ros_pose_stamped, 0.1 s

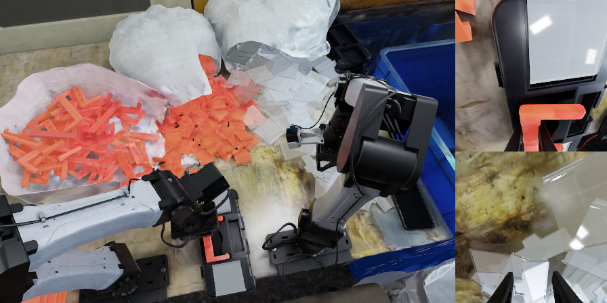R 193 -311 43, -15 13 -98, 91 -37 -19, 42. L 67 24 39, -6 -20 -98, -3 -98 20, 18. Camera -121 1 739, 49 -9 -87, -19 -98 0
right_pose: {position: {x: 0.1927, y: -0.3112, z: 0.0431}, orientation: {x: -0.826, y: -0.554, z: 0.025, w: 0.096}}
right_gripper: {position: 0.0425}
left_pose: {position: {x: 0.0670, y: 0.0238, z: 0.0393}, orientation: {x: 0.994, y: -0.018, z: -0.031, w: 0.102}}
left_gripper: {position: 0.0177}

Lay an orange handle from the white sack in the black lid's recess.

right_pose: {position: {x: 0.1955, y: -0.3100, z: 0.0392}, orientation: {x: -0.827, y: -0.555, z: 0.027, w: 0.089}}
right_gripper: {position: 0.0417}
left_pose: {position: {x: 0.0667, y: 0.0207, z: 0.0420}, orientation: {x: 0.994, y: -0.013, z: -0.025, w: 0.110}}
left_gripper: {position: 0.0034}
